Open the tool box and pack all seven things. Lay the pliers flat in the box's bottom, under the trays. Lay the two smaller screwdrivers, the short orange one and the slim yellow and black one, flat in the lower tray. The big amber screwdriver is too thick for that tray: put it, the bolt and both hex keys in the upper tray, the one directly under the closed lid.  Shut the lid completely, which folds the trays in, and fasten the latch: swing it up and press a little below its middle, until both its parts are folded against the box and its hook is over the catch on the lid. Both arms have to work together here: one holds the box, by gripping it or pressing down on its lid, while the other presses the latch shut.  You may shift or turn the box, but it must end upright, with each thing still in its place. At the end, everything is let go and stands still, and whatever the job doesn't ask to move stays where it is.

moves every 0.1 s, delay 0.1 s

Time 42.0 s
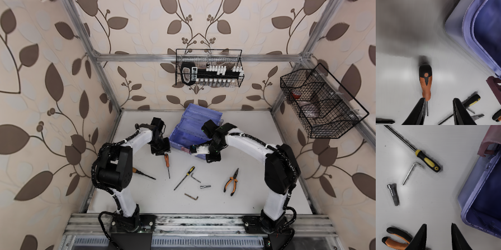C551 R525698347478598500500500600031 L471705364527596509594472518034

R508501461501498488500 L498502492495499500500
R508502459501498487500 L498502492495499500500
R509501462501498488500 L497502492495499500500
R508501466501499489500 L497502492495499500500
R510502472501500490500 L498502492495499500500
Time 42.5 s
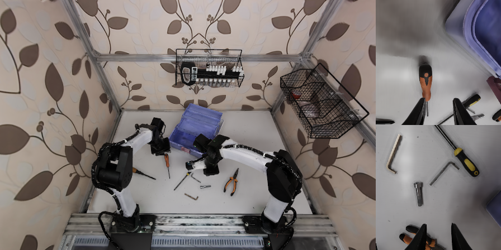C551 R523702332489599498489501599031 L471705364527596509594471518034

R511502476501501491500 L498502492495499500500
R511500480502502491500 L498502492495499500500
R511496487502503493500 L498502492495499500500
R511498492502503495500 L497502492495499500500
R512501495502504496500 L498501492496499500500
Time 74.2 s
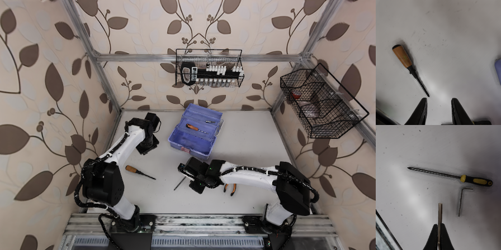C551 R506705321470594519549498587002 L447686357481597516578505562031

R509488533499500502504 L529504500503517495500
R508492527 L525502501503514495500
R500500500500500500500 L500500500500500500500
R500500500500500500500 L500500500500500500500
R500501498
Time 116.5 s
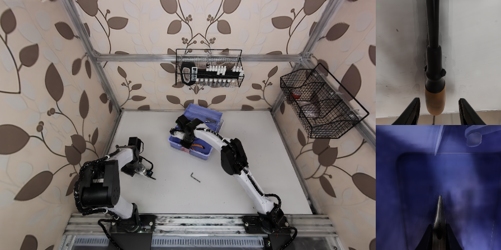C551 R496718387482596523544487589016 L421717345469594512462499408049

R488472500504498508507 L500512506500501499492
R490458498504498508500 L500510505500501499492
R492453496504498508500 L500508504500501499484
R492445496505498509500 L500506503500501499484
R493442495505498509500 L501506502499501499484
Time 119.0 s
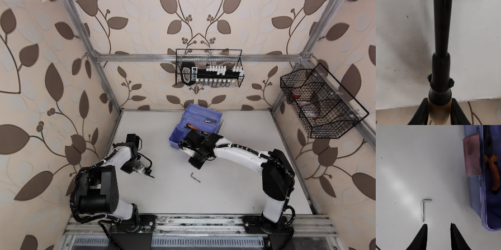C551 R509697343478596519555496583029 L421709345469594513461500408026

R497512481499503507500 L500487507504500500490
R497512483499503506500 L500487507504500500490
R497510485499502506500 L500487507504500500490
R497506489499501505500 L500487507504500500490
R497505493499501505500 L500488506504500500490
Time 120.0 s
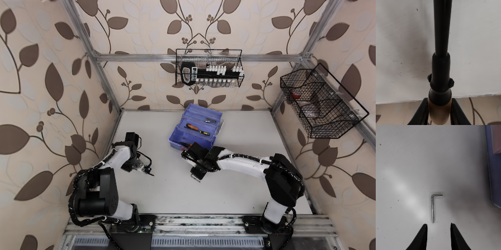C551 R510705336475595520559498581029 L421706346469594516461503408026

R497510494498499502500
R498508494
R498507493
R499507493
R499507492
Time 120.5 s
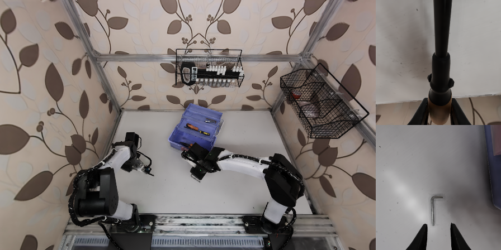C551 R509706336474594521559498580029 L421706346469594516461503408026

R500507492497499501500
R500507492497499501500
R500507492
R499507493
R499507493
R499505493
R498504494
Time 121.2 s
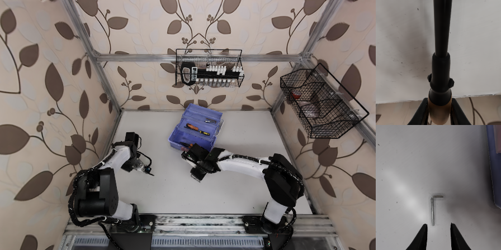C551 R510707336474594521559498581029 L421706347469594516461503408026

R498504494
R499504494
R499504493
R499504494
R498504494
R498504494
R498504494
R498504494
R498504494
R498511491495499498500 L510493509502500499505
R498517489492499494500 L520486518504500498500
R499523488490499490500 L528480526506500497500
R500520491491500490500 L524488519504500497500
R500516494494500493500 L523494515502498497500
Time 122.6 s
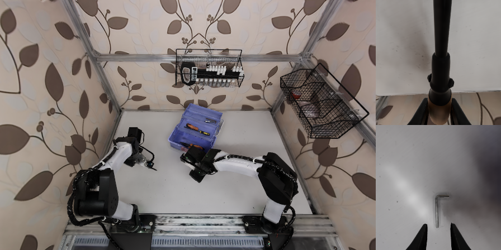C551 R509713333480597515558500581029 L427698355471592525458512410026

R500514495495500495500 L525495515501498497500
R500517496496500496500 L530490521503498497500
R500515497496500496500 L524492518503499497500
R499513498497500498500 L523493518503498497500
R498511499 L524493518502498497500
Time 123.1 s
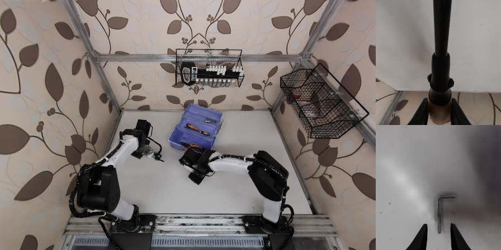C551 R510717332484598511559500581029 L435693361474592530458518411026

R497512499 L530490524504498497500
R499512498 L525493519503498497500
R501514497498500498500 L524495519504498497500
R502515496497500498500 L526496521504498497500
R503517496497500498500 L531494527505499497500
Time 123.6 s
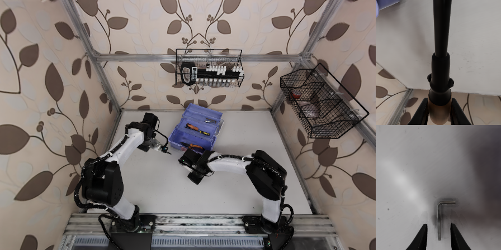C551 R508718333483598512559500581029 L444687369478591536459525412026

R504516495497500497500 L526496522504499497500
R504515495497500497500 L525499523505498497500
R503515496497500498500 L527501524505498497500
R503516496498500498500 L534501531507498497500
R503515496497500498500 L528502525506499498500
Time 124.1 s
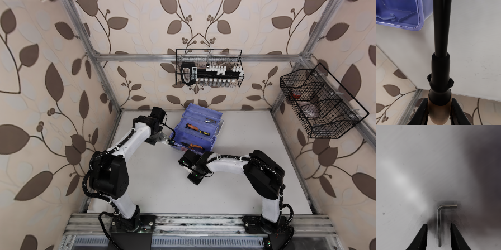C551 R508721333483598512559500581029 L456683379482589542459532415026

R503514496497500498495 L527501527507498497500
R503512496497500498495 L528500531509498497500
R503512496498500498490 L534498538510498496500
R504512496497500497490 L529500531509498497500
R505512496497500497490 L530500531509498497500
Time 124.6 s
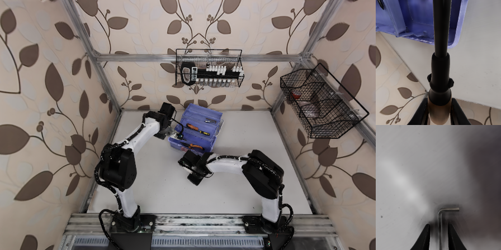C551 R508722333482598512559501581018 L467682388486587548460539418026

R506512496497500497491 L530499533510498497500
R506512496498500496493 L536497539512498496500
R507512496498500496495 L529499531510498497500
R507512496498500496495 L529499530510498496500
R508512497498500496500 L530498533511498496500
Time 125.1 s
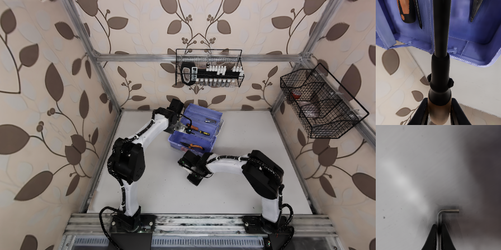C551 R507722333481598512559501581005 L476681396489583554460546421026

R508512497498500496500 L533497536512498495500
R508512497498500496500 L538498538513498495500
R508512497498500496500 L539498538513498495500
R508512497498500496505 L535497536512498495500
R508512497498500496500 L536497537513498494500
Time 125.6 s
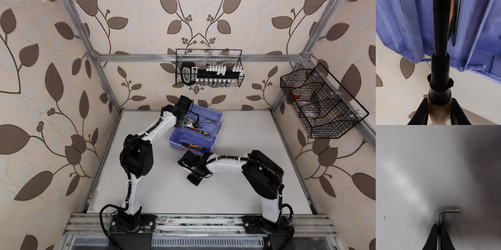C551 R507722333481598512559501581004 L488680407493578562462555426026

R508512497498500496500 L536496537513498494500
R507511497498500496500 L534496535513498494500
R507502496497500496500 L537497536513498494500
R507494497497500496500 L537497535513498494500
R507489497497500496500 L535497533512498494500
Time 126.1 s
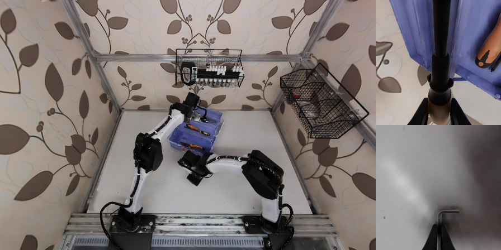C551 R507722333481598512559501581004 L499678418497571570464565433026

R507480497498500496500 L527507524508498496500
R505473498498500497500 L518514515504498498500
R502468501 L513518511
R498468503 L509515508
R497467504502501503500 L508510507502498499500
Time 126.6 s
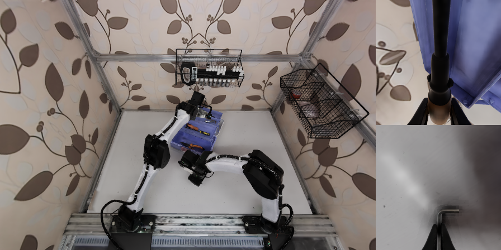C551 R510720331487599508559501581004 L506680425499567574466569436026

R497467504502500503500 L508506505503498499500
R496465505503500504500 L508503505503498499500
R494463506503500504500 L508504505503498499500
R494463506503501505500 L508504505503498498500
R494464506503501505500 L508506505503498498500
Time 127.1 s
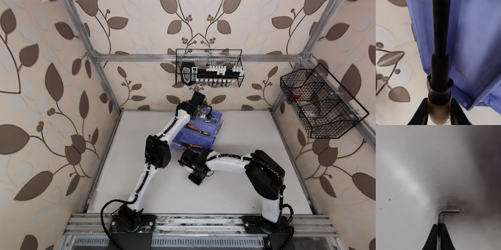C551 R510717330489599507558501581004 L506681425499568573466569436026

R495465505503500504500 L508507505503498498500
R495468505503500504500 L508507505503498499500
R495471506503500504500 L508507505503498499500
R496473505503500505500 L508507505503498499500
R496474505504501505500 L508506505503498498500
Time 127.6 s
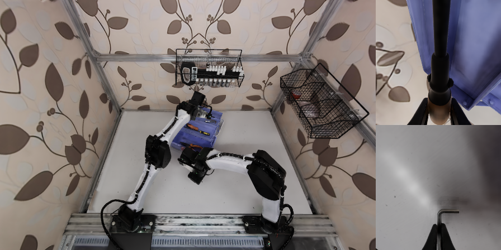C551 R510714330489599506558501581004 L506681425498568573465568436026

R495474506504501505500 L508505505503498498500
R495475505504500505500 L509505505503498498500
R495476505503500504500 L509505505504498498500
R495476505503500504500 L509505505504498498500
R495476505503500505500 L509506505503498498500
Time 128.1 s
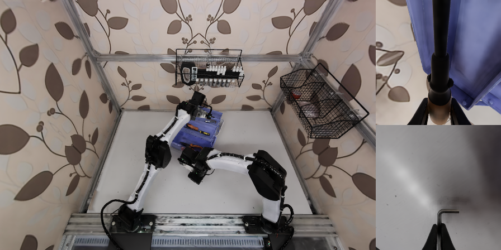C551 R510714331489599507558501581004 L506681425498568573465568435026

R495476505503501505500 L509504506504498498500
R495476506503501505500 L508503506504498498500
R495476506503500505500 L508504506504498498500
R495476505504500505500 L508504506504498498500
R495476505504500505500 L508504506504498498500
R495476505503500505500 L508505506504498498500
R495476506503501505500 L508504506504498498500
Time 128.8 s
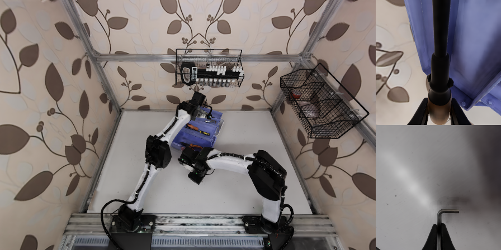C551 R510714331489599507558501581004 L506681425498568573466568435026

R500500500500500500500 L500500500500500500500
R500500500 L500500500
hold
R500498501 L504498501
R499496502 L505499502
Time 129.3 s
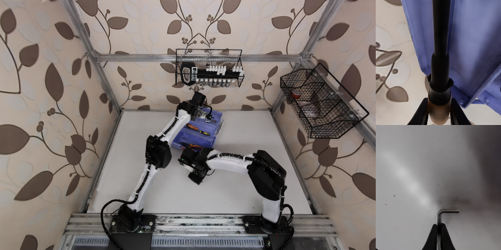C551 R511715330489599506558501581004 L506681424497569572465567434026

R499496502 L505500503
R499496501 L505501503
R499496501 L505501503
R499496502 L505500503
R499496502 L505500504
R499496501 L510504507504501498500
R499496502 L516507511506501496500
R499496502 L515516511506502496500
R499496502 L512521510506502496500
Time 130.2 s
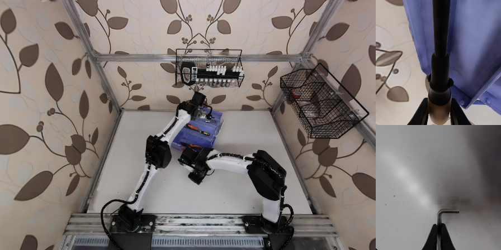C551 R511715330489599506558501581004 L506682425497568573466568435026

R499496501 L510514507505502497514
R499496501 L510490506507502496509
R499496501 L507491502504502498505
R499496502 L506495499502502499500
R499496502 L507495499502503498500
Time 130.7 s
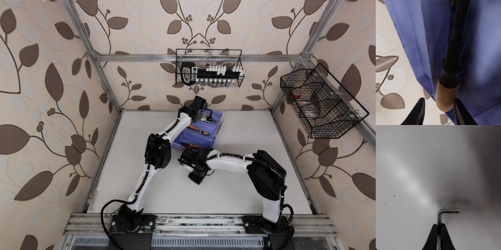C551 R511715330489599506558501581004 L508688427498566575466570437036

R499496501 L507495499502502498500
R499496501 L506495499502502498500
R499496501 L505479497503502497500
R499496501 L504464496505502496500
R499496501 L503459495506502495500
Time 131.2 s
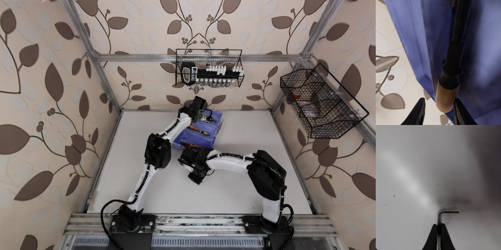C551 R511715330489599506558501581004 L508688427498566575467571438036

R499496502 L493459485502498493500
R499496501 L483465475497495490500
R499496501 L484477476495495491500
R499496501 L480490473492494490500
R499496501 L475500472489492490500
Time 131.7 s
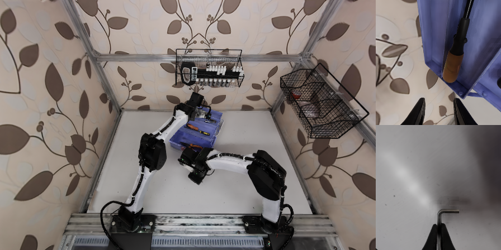C551 R511715330489599506558501581004 L504677421500566575473572436036

R499496501 L471507468486491490500
R500484503 L469503467487490489500
R501471505 L470501465487490488500
R500463507502499501500 L472500465487490488500
R506463518504497500500 L473500465488490487500
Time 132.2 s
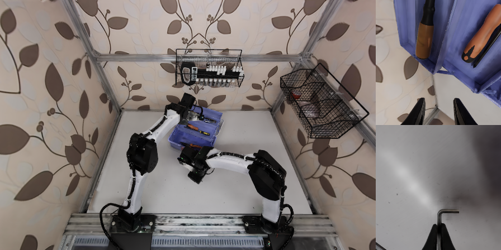C551 R510711331489599506558501581004 L492679410498578563487562423036

R513466528506496499500 L472504463487490487500
R517470536507494498500 L471507461486490487500
R518472540509493498500 L472505463487490487500
R517474540509492497500 L473505463487490487500
R516476540509491497500 L474506462487490487500
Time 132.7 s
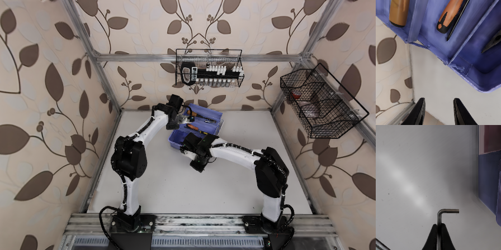C551 R514700344489599513555495584004 L478680397500587549507549413036

R512483529507493497500 L483505470490493490500
R512488529506493496500 L483506470490493490500
R513490531506492495500 L482507468489492489500
R514488538507492495500 L476509462487491488500
R513491532506494496500 L482506470490493490500
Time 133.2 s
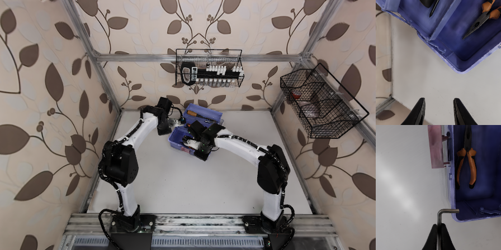C551 R517693356489597520549487586004 L469681387504592540520539410036

R513492532506494496500 L483506469490493490500
R512492533506492495500 L483507467489493489500
R512489540507492495500 L478510461486492488500
R511492532506494496500 L483507469489494490500
R513492532506494496500 L485507468489494490500
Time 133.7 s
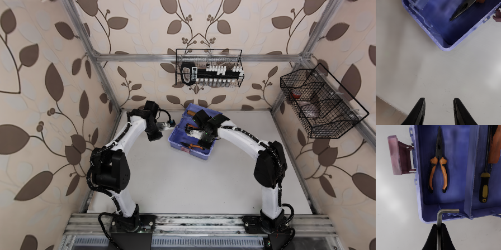C551 R522688370490595528543479588004 L458682378509595531534526410036

R513492533506493496500 L486508466489494489500
R512489541508492496500 L481510461487493488500
R511493533506494497500 L486507469489494490500
R512494533506494496500 L492506472490496490500
R511494535507493496500 L495507473490498491500
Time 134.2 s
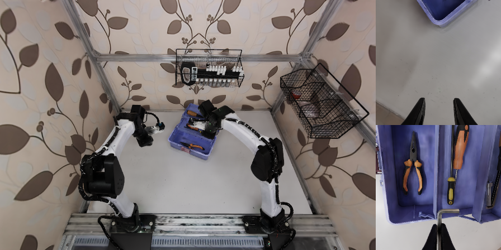C551 R527683382490593535537471588004 L449684369514596523545514412036

R511493541508492496500 L493508470490497490500
R515495546509493496500 L495506476492498492500
R516497548510493496500 L502505481494501494500
R513499542509493496500 L507504487496503495500
R511499544510492497500 L507504488496503496500
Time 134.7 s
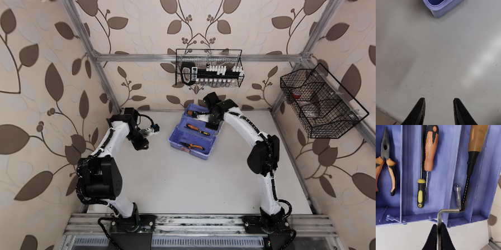C551 R532681397491590542529462588004 L445684364518597518551506414036

R510498547512492498500 L507504489496502496500
R508497545512493499500 L507504489496502496500
R509498543512493499500 L507504489496502496500
R506497540511494499500 L507504490497502496500
R503496537510494500500 L507504490497502496500
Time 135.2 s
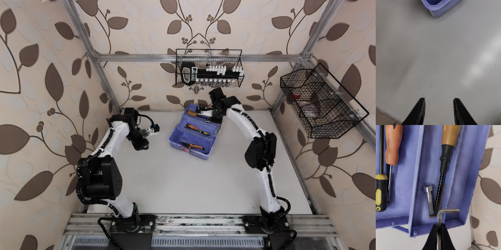C551 R539682412491586550520453586004 L445684364518597517550506414036

R501496533509495501500 L507504490497502496500
R500497527508495501500 L507504490497502496500
R499498519506496501500 L506504490497502496500
R498501516505497501500 L505503492497502497500
R497503515504498502500 L504502495498502498500
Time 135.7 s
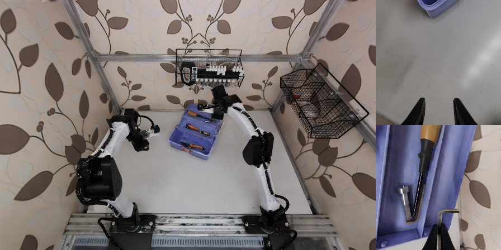C551 R540682419491584554515448584004 L446685362520597516550504413036

R497505515503498502500 L503501496
R498506515503498502500 L502501496
R499507514502498502500 L502501496
R500507512 L502501496
R499504511 L502501496
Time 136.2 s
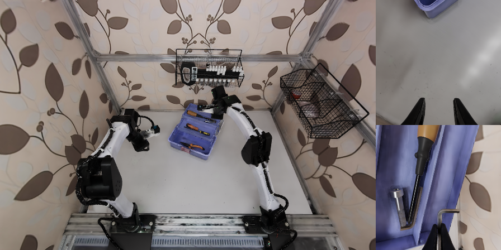C551 R540684421490584554513448584004 L446685362521597516549503413036

R499503508 L502501496
R498500508 L502501497
R498500508 L501501498
R498500508
R498502506
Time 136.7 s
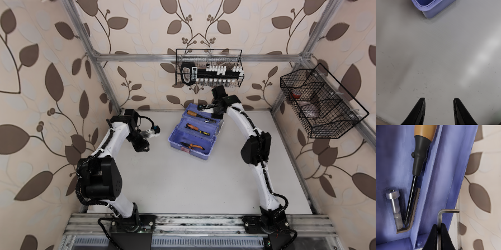C551 R540685422490584554513447584004 L446685361522597515549502413036

R498502506
R498502506
R498502506
R498502506
R499502506
R498502506
R498502506
R498502506
R499502506
R498510509500499501490 L513502498505495495523
R497519511498499500497 L526503497510491490523
R498523510 L536502498515487486534
R500525504497499499497 L542497507519485484522
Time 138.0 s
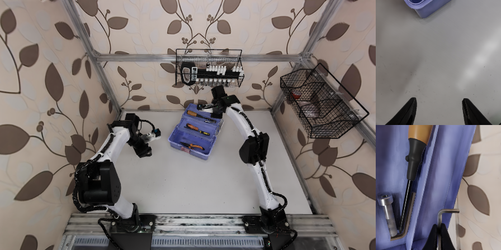C551 R539687425489583555513447584004 L450688357525595517552501415063

R502517499497499499514 L543495514521483483523
R501505502500500501510 L542495518522482482513
R499479505506500503507 L539493520521482483509
R498466501508499504500 L536490521521482483500
R498457501510499504500 L529487524519483485500
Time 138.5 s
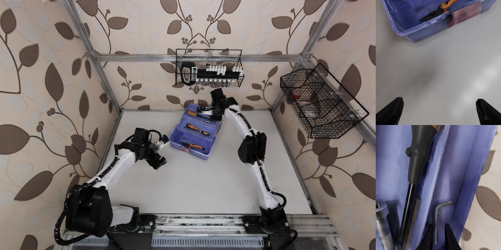C551 R540693425490585552512449585014 L466692352537585537564505424092

R496445498510500508500 L530487523520482485500
R494436497511500511500 L532487523522480484500
R490445490505502517509 L536487520524479483500
R488456483498503521509 L536483521525477481500
R487469477491504524510 L536477525527476480500
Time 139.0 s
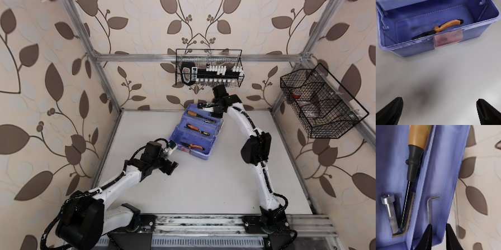C551 R538682423484582555517447583019 L479697350543573554574506433092

R488479473486505525505 L536473526528474478500
R488480471485505526500 L527479527524477480500
R486478470485506526500 L517487526520479482500
R485475468484506526500 L506483526517483485500
R484474468483506526500 L502477523514487488500
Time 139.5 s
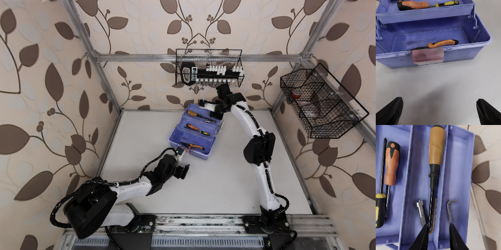C551 R534681415466584542533469589026 L491701350541557571585506447092

R485479470483505524500 L503472519512491489500
R488486472484505521500 L503475516510493491500
R491487478488504516500 L502480513508494493500
R493488485494502512500 L502483512507495494500
R494486492499501509500 L501484511507495495500
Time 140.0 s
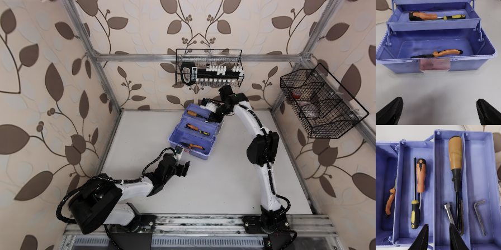C551 R530681406451583527543496590026 L492699353540550577587504452092

R496487495501501507500 L501485511507495495500
R496486499503501506500 L501485510506495495500
R497486500504501506500 L501486510506495496500
R497486500504500506500 L501487510506495496500
R497484500504500506500 L501487510506495496500
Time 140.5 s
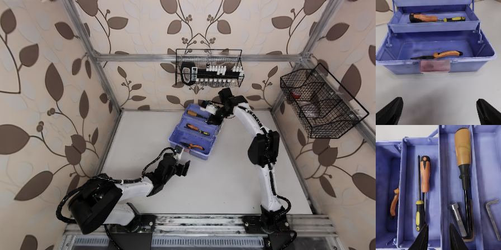C551 R530685404449583524545501589026 L492698353540549577588504452092

R497481501505500506500 L501486510506495496500
R497479500505500505500 L501487510506495496500
R498478500505500505500 L501487509506496496500
R498477500504500505500 L502487509506496496500
R498478499504500505500 L502487509506496496500
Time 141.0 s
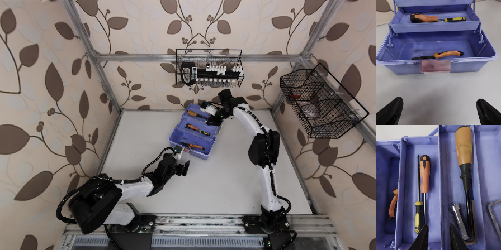C551 R530686404448582525545501590026 L491698353540549577588504452092

R498478499504500505500 L502487509506496496500
R498479499504500504500 L502487509506496496500
R498479499504500504500 L502487509506496496500
R498479499504500504500 L501488509505496496500
R498479499504500504500 L501490507504497496500
R498479499504500504500 L501492505503498497500
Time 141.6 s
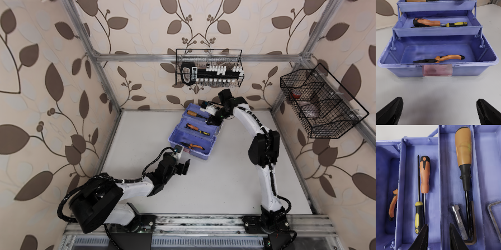C551 R530686404448582525545501590026 L492696354539546580589504454092

R498481499503500504500 L501493504502499498500
R499487499502500503500 L501495503
R499496500 L501496503
R500502500 L501496503
R500504500 L501496503
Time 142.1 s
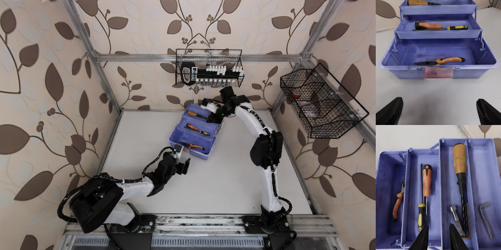C551 R529680404446579528544498590026 L492696355539545581589504455092

R500504500 L501496503
R500504500 L501496502
R500504500 L501496502
R501504500 L501496502
R501503500 L501496502
R501503500 L501496502
R500502501 L501496502
R500502501 L501497502
R500502501 L501497502
R500502501 L501497502
R500502501 L501497502
R500502501 L501498502
R500502501 L502498501
R500502501 L502498501
R500502500 L501498501
R500502500 L501498502
R500502500 L501498502
R500502500 L501498501
R499512500 L506508510
R499522500 L511519519
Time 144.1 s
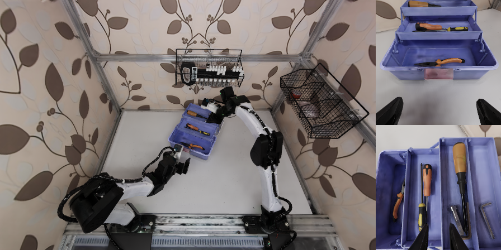C551 R529680404445579528545499589026 L492695355539544581590503456092

R499529500 L514527526
R499525501 L515525529502500498500
R498515504504499501500 L517516530504500496500
R498509504505499502500 L519512530505501495500
R498501504505499502500 L516504526505502495500
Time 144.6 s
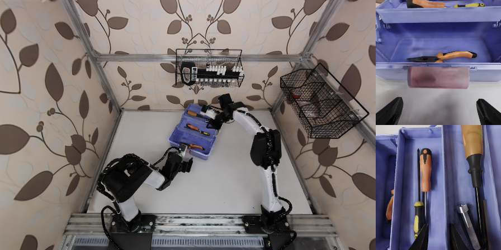C551 R529694403446581525545502589026 L497711365535548580591504458092

R498495503504499501500 L512499522504502496500
R499494502503499501475 L510495518504502497500
R499495501502499500475 L510496517503502498500
R499495500502499500489 L507500510
R497495498 L505498508
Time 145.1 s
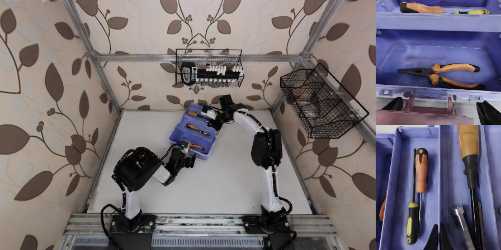C551 R531694405446579527546501589002 L500712371537545581590502457092

R493484493 L503496506
R490473488 L502496506
R486467479 L502496506
R482461471 L502496506
R478460462 L502496506
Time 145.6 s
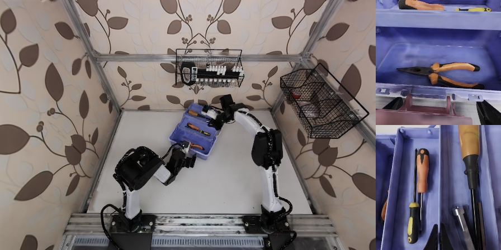C551 R530692404446579527546501589002 L501712371537545581590502457092

R476465458 L502496506
R476475458 L501496505
R477484460 L500496504
R478492462 L500496503
R478499463 L499496503
